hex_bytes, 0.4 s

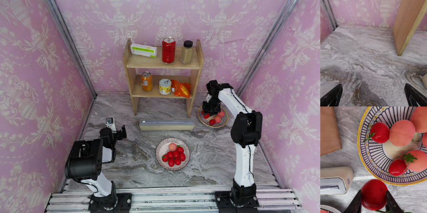R 302 770 592, -5 99 10, 99 6 -11, 34. L -270 804 515, -4 36 93, 100 -5 6, 94. Camera 885, 0 76 65, 100 0 0

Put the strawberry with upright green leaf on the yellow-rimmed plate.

8E98C79E77C67FB883B0E800800800800800800000
